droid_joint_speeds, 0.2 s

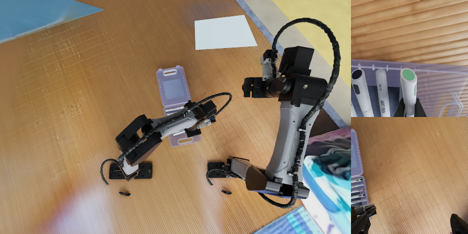R joints -12 77 98 -83 -5 -12, 279 -277 300, 47 -1 -88, 0 -100 1, 93. L joints -56 109 73 -54 -1 19, 193 -51 26, 1 1 -100, -96 -26 -1, 11. Camera -14 19 878, 30 0 -95, -1 -100 0

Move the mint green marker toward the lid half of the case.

[0.00, 0.00, 0.00, 0.00, 0.00, 0.00, 0.00, 0.03, -0.49, 0.03, -0.03, 0.01, 0.04, 0.94]
